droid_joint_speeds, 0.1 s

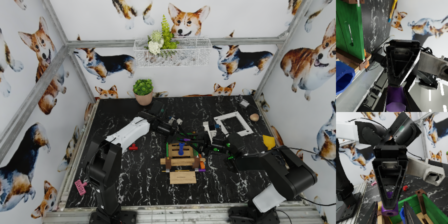R joints 23 91 26 75 -52 26, 274 -39 214, 23 97 9, 93 -19 -32, 38. L joints -28 105 81 -37 69 -49, 276 -27 216, -30 -90 -32, 22 -39 89, 21. Camera -130 61 891, 64 -1 -76, -3 -100 -1

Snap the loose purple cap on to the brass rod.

[-0.01, -0.02, 0.01, -0.01, 0.01, -0.03, 1.00, 0.00, 0.00, 0.00, 0.00, 0.00, 0.00, 1.00]
